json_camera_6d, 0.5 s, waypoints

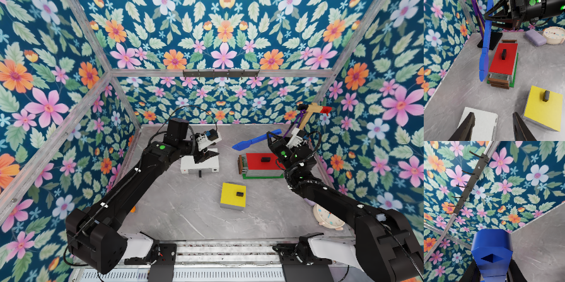R 264 -26 698, -30 -75 59, 58 35 74, 25. L 12 32 632, 82 5 57, 25 86 -44, 45. Camera 804, 0 -63 -77
{"right": {"position": [0.264, -0.026, 0.698], "rotation": [0.758, -0.564, -0.329, 0.579, 0.349, 0.737], "gripper": 0.025}, "left": {"position": [0.012, 0.032, 0.632], "rotation": [0.517, -0.506, -0.691, 0.254, 0.861, -0.440], "gripper": 0.045}}

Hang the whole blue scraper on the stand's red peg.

{"right": {"position": [0.326, -0.051, 0.718], "rotation": [0.573, -0.632, -0.522, 0.799, 0.289, 0.527], "gripper": 0.000}, "left": {"position": [0.009, 0.039, 0.638], "rotation": [0.534, -0.528, -0.660, 0.255, 0.845, -0.470], "gripper": 0.045}}
